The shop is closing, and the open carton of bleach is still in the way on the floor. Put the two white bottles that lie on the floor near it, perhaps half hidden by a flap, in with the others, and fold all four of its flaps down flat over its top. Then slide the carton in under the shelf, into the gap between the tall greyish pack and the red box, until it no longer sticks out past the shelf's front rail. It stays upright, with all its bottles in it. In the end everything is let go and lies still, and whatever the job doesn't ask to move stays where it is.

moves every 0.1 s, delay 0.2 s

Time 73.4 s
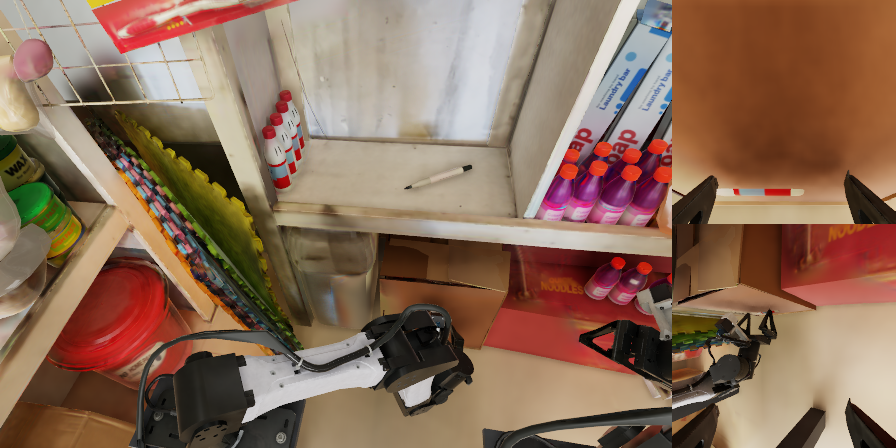C549 R595668313458577547580556480089 L539724361523531592597493478091

L503488540500495496500
L502487538500496496500
L502487537501496495500
L501487534501496495500
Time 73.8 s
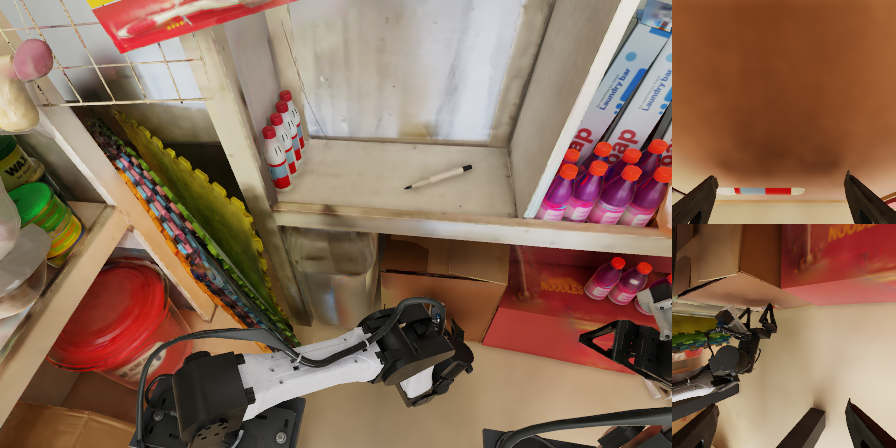C549 R595668313458577547580556480089 L540724365523533592597493478091

L501487531501496495500
L500490526501497496500
L500494521500497497500
L500497516499498499500
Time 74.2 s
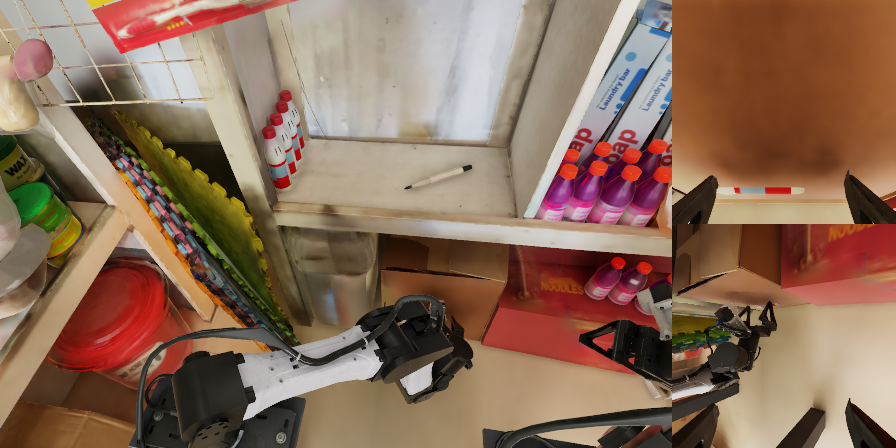C549 R595668313458577547580556480089 L541724367523533592597493478091

L499500512499499500500
L495497503498500498500
L490495494496501497500
L482491477493502497500
L486484465491503494500
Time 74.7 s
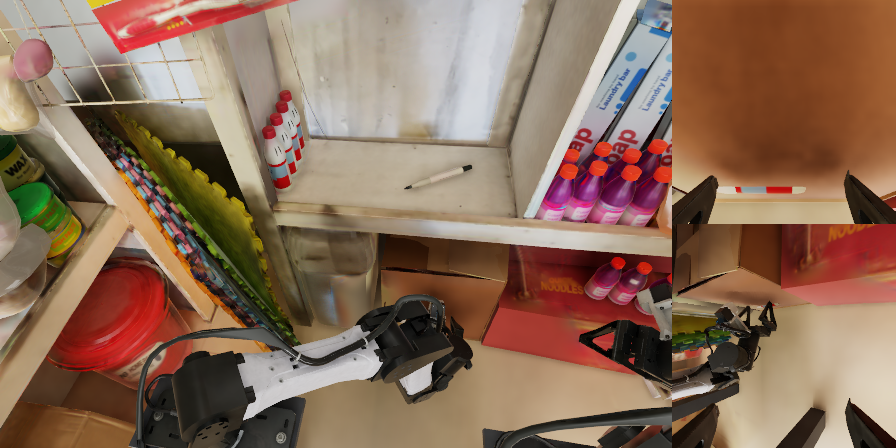C549 R595668313458577547580556480089 L540724367523533592597494478091

L492477459490504490500
L497476455490505487500
L497481463491503488500
L497486471491502490500
